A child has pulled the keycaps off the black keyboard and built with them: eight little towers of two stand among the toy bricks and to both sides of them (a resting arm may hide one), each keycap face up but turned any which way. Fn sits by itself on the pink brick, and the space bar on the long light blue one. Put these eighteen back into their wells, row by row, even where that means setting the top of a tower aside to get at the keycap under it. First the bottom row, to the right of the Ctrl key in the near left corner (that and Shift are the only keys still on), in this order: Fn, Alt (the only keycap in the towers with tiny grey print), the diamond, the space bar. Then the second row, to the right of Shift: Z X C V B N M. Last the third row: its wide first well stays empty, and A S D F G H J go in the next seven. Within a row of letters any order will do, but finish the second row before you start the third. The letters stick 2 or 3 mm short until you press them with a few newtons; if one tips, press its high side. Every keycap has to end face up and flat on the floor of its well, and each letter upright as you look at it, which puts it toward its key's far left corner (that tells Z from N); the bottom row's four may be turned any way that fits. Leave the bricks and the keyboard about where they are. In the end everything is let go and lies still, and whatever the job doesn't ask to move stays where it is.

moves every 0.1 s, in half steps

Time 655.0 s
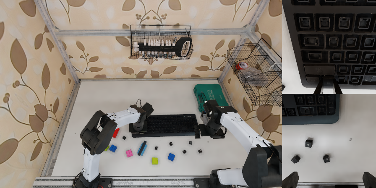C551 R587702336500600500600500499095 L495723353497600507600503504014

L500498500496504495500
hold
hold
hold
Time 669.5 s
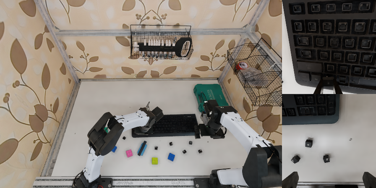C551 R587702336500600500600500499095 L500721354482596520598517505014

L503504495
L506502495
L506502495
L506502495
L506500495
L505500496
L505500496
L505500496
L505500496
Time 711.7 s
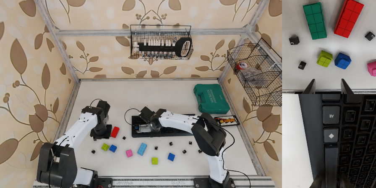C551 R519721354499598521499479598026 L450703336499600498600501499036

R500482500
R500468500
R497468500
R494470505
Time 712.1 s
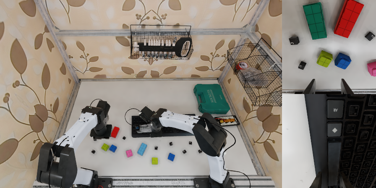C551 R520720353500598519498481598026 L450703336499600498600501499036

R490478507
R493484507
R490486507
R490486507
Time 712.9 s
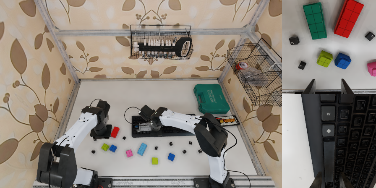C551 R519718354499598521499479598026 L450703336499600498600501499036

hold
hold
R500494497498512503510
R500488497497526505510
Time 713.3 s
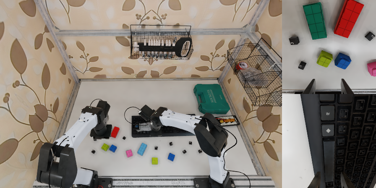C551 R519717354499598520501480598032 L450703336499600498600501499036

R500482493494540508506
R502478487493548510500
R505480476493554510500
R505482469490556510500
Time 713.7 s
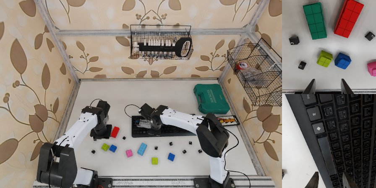C551 R520713353500598520524481595035 L450703336499600498600501499036

R503486465490556510500
R499490463487556511500
R499494460489556509500
R500496458489558509500
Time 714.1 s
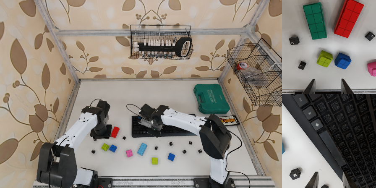C551 R520711350500599517547485587035 L450703336499600498600501499036

R500498458489558509500
R501500457490558507500
R505506455488558506500
R509514453487558505500
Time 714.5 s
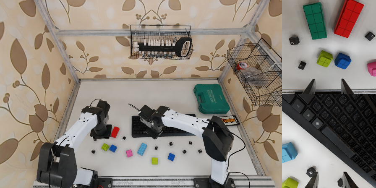C551 R520709346499599514570491571035 L450703336499600498600501499036

R510516451488558504500
R509518453488558504500
R508518454488558504500
R508518454488560504500
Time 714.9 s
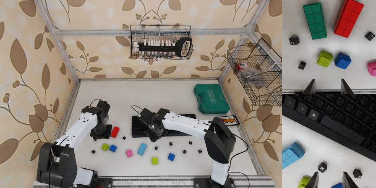C551 R520709339499600510589497546035 L450703336499600498600501499036

R510520455487560501500
R510522455487560501500
R510526458488558499500
R511526461488552499500
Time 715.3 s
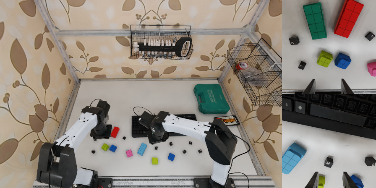C551 R521711334500600505598499520035 L450703336499600498600501499036

R506524470491542499500
R506524475493538500500
R505524479493538500500
R505526479493538500500
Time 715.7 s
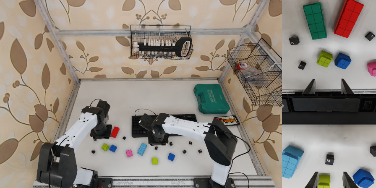C551 R522713332500600503600500502035 L450703336499600498600501499036

R502526484494538498500
R502528487494538498500
R502526487494528498500
R504526488495516497500
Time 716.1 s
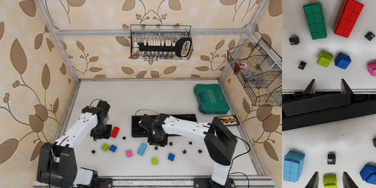C551 R521713331499600502599501484035 L450703336499600498600501499036

R505526489495508497500
R507524490496502495500
R508524489496500495500
R508524489496500495500
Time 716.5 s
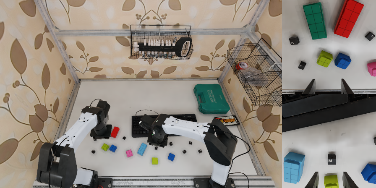C551 R521714331499600501598501480035 L450703336499600498600501499036

R507522490496500495500
R502516494
R501512498
R501510498
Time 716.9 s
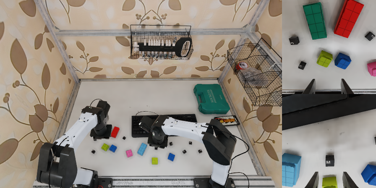C551 R522716330500600500598500480035 L450703336499600498600501499036

R501506498
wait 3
R500508500
R499514502
R499520502
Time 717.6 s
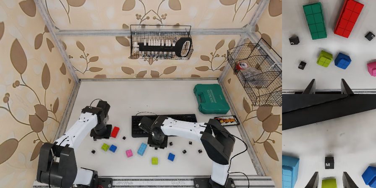C551 R522718330501600499598499480035 L450703336499600498600501499036

R498518503
R498516503
R495514504
R498514503
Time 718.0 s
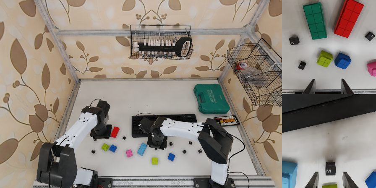C551 R522720330501600500598499480035 L450703336499600498600501499036

R498510503
R498506503
R498500503
hold
hold
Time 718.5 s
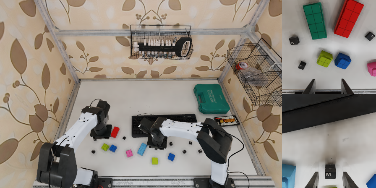C551 R522722330501600500598499480035 L450703336499600498600501499036

R499500502500498500465
R499500502500498500465
R499500502500498500485
R499498502500498500487
R499500502500498500487
R499500502500498500487
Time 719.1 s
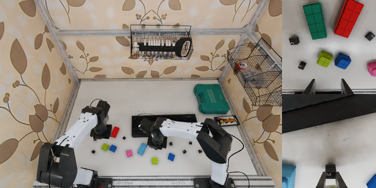C551 R522722330501600500598499480014 L450703336499600498600501499036

R499466502
R499436502
R498438503
R500450500
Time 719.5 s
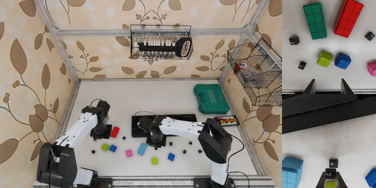C551 R520717331501600500598499481014 L450703336499600498600501499036

R508468496
R508472496
R504472498
R501472498
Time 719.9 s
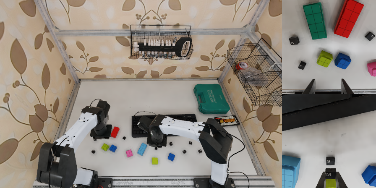C551 R522716330503600499598497481014 L450703336499600498600501499036

R499476502504502505490
R499482502
R499492502
hold
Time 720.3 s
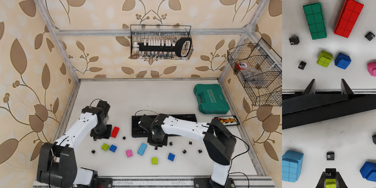C551 R522713330501600500598499481014 L450703336499600498600501499036

hold
hold
R504490525505494496490
R510478549512490494490
R517480576515486489490
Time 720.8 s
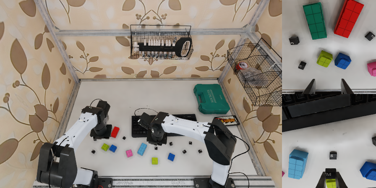C551 R520711332500600501599501483014 L450703336499600498600501499036

R530496592517484483490
R539514597515484479490
R535526572509486480490
R532534562509484480490
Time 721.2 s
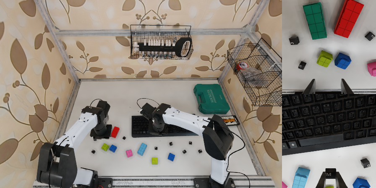C551 R523708346502599510599499487014 L450703336499600498600501499036

R527536559509484480490
R520538561510484483490
R518538557510486483490
R517534552509490487490
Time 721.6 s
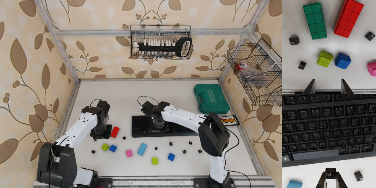C551 R526711353509599514600492494014 L450703336499600498600501499036

R514532542511490488490
R510534534510492490490
R508538530510492490490
R510542524507494490490
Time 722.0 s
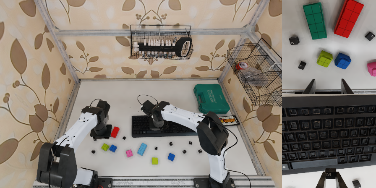C551 R526712357509598519600491497014 L450703336499600498600501499036

R511546523505494489490
R515548520504494488490
R517546517504496488490
R518542513503498490490
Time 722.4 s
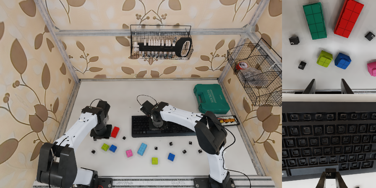C551 R526714359510597521599490499014 L450703336499600498600501499036

R516536509503498490490
R514534508501498491490
R514532508500500490490
R515532506500500490490
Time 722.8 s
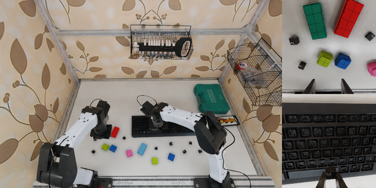C551 R527716359512597522599488500014 L450703336499600498600501499036

R514528505499500492490
R510518503
R503506502
hold
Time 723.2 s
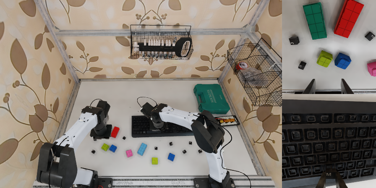C551 R528719360514596522599485500014 L450703336499600498600501499036

hold
hold
hold
R502506501500500500505
R503510502
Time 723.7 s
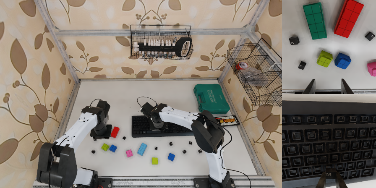C551 R528719360514596522599485500014 L450703336499600498600501499036

R503512502
R502510501
R502506501
hold
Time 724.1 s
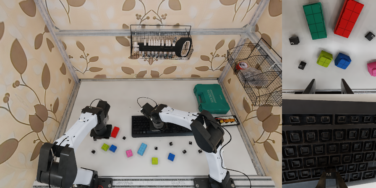C551 R528720360514596522599485500014 L450703336499600498600501499036

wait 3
R500504500
R498504499
R496504495
R496502495
R497502493
R499502494
R498502496
R499502494
R499502494
R499502494
R499502494
R498502496
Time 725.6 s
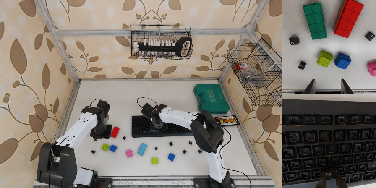C551 R528720360515596523599485500014 L450703336499600498600501499036

R499502494
R498502496
R498502496
R498502496
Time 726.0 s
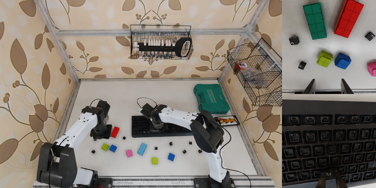C551 R528720360515596523599485499014 L450703336499600498600501499036

R498502496
R498502496
R496500495
R496500495
R496502492
R496500492
R495500494
R495500494
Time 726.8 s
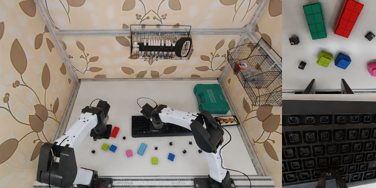C551 R528720360515596523599485498014 L450703336499600498600501499036

R496500495
R495500494
R496500495
R497500498
hold
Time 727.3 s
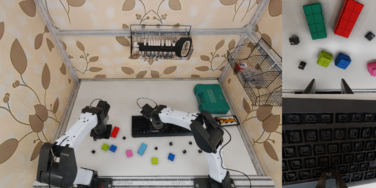C551 R528720360515596523599485499014 L450703336499600498600501499036

hold
R497502498
R498506496497498500500
R500506497495498504500
R500508497490498507500
R500508497484498513500
R500510497479498519500
R500508497475498521500
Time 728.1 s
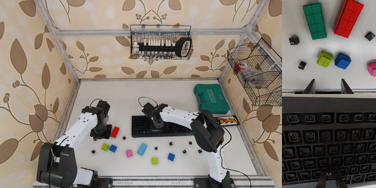C551 R528721360510598519599489500014 L450703336499600498600501499036

R500506497475496521500
R500506497478496521500
R500506497479496519500
R500504497484498513500
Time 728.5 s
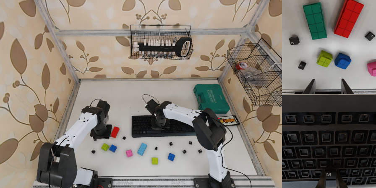C551 R528721360502599511600498501014 L450703336499600498600501499036

R500504497489498509500
R498504499491498506500
R498504499492498504500
R500504500493500503500
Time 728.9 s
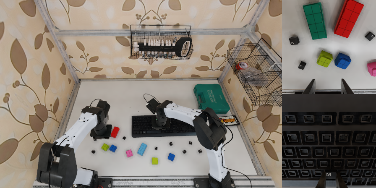C551 R528721360500600508600500502014 L450703336499600498600501499036

R500504500495500504500
R500504497
R500502497
R500502500
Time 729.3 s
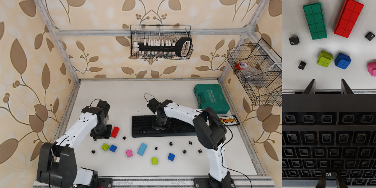C551 R528721360499600506600501502014 L450703336499600498600501499036

R500504500
R500500500500500500514
R500496500500500500512
R502496501501500498508
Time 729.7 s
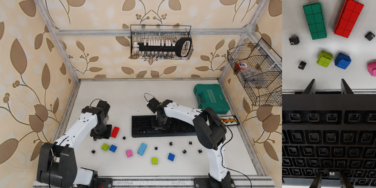C551 R527721360496600505600504502026 L450703336499600498600501499036

R509498501
R509484501502500494500
R509468501502500494500
R509470504503500495500
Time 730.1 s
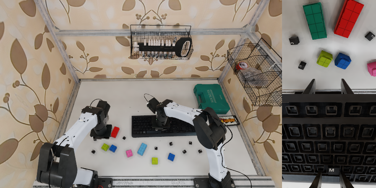C551 R527721358496600502600504502026 L450703336499600498600501499036

R506472512508500496500
R504478515511500495500
R504478518512500496500
R502478521514500498500
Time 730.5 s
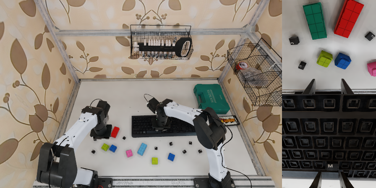C551 R528721357497600500600503502026 L450703336499600498600501499036

R502478521514500498500
R502478521514502498500
R501478520513502499500
R500482514510502500500
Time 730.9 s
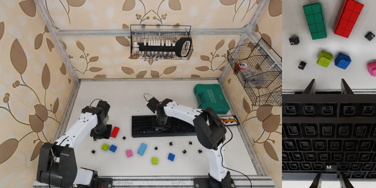C551 R528720358499600503600501502026 L450703336499600498600501499036

R499484509506502502500
R498486506
R498490503
hold
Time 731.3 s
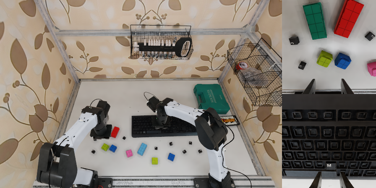C551 R528718359499600505600501502026 L450703336499600498600501499036

hold
hold
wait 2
R520486489498502499510
R536468481497506500510
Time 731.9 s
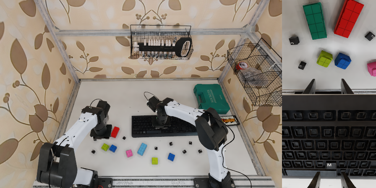C551 R528717359498600506600502502033 L450703336499600498600501499036

R561464470496508499506
R581472459494510498500
R594488454492512497500
R567504464491508496500
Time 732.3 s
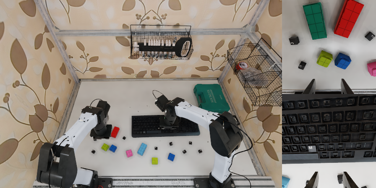C551 R539710354498600506600502496035 L450703336499600498600501499036

R562510465492506497500
R564512465493504500500
R581514455491504499500
R560508471
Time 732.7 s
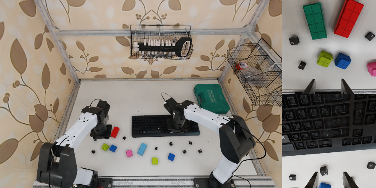C551 R550710349500600504600500491035 L450703336499600498600501499036

R557510475497502500500
R560518467494502501500
R578524455493504500500
R558516470
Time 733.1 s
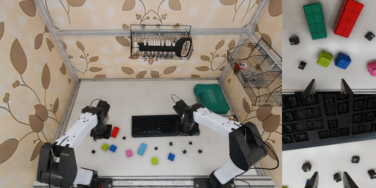C551 R561710344500600502599500486035 L450703336499600498600501499036

R546520476496502502500
R541526477
R544530472494500501500
R542526476
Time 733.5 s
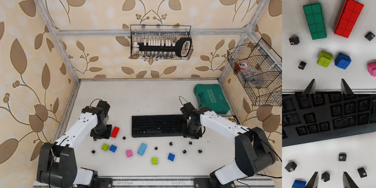C551 R568712340501600501599500484035 L450703336499600498600501499036

R529522484497500500500
R521524488
R517528490
R515528489496500502500
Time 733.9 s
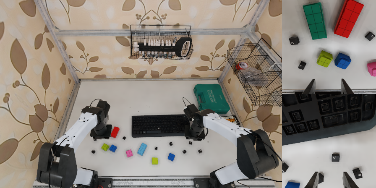C551 R571714339501600501599500483035 L450703336499600498600501499036

R514528490
R513526492
R511526491497500500500
R509524491
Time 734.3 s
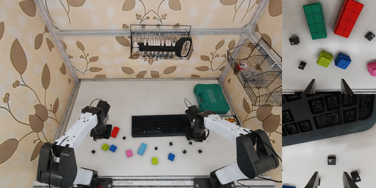C551 R573716338501600501598499482035 L450703336499600498600501499036

R506518492
R505516493
R505514493
R505514493
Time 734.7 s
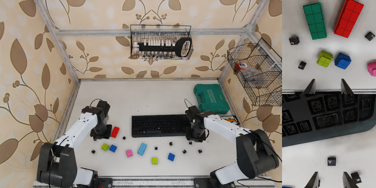C551 R573716338501600501598500482035 L450703336499600498600501499036

R506514492
R503512492
R501508496
R500506497
